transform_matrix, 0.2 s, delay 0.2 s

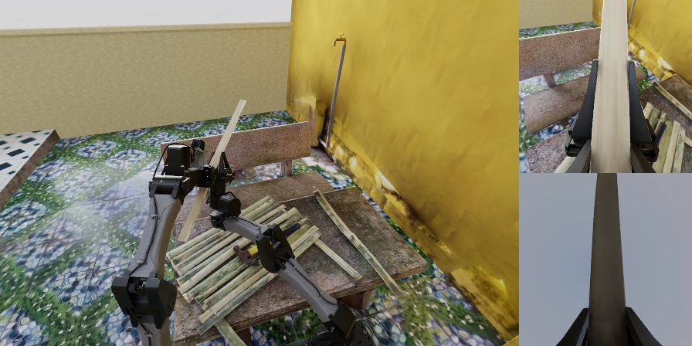R 538 3 433, 49 -19 85, 57 81 -14, 33. L 474 43 408, 72 -55 -43, -55 -83 13, 32. Camera -226 77 901, 78 -23 -59, -29 -96 0
right matrix: 0.664 0.567 0.488 0.538 -0.550 0.812 -0.195 0.003 -0.507 -0.139 0.851 0.433; gripper: 0.033
left matrix: 0.426 -0.550 0.718 0.474 -0.145 -0.825 -0.546 0.043 0.893 0.128 -0.432 0.408; gripper: 0.032

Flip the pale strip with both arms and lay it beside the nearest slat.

right matrix: 0.656 0.557 0.510 0.542 -0.535 0.819 -0.206 0.005 -0.532 -0.138 0.835 0.429; gripper: 0.000
left matrix: 0.427 -0.548 0.719 0.472 -0.145 -0.827 -0.544 0.042 0.892 0.128 -0.433 0.410; gripper: 0.000
